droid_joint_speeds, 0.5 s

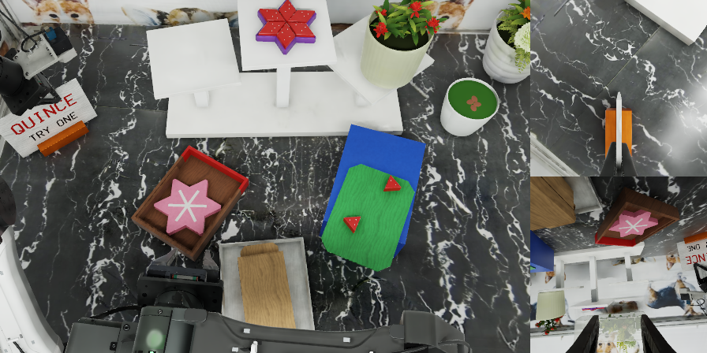R joints 85 121 112 -72 55 -93, 178 117 188, 82 1 -57, 5 99 9, 39. L joints 18 137 133 -76 24 69, 493 400 116, 28 -32 -90, -79 -61 -3, 3. Camera -17 6 836, 44 1 -90, 2 -100 -1

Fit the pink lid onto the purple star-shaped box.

[0.00, 0.00, 0.00, 0.00, 0.00, 0.00, 0.56, 0.00, 0.00, 0.00, 0.00, 0.00, 0.00, 0.51]
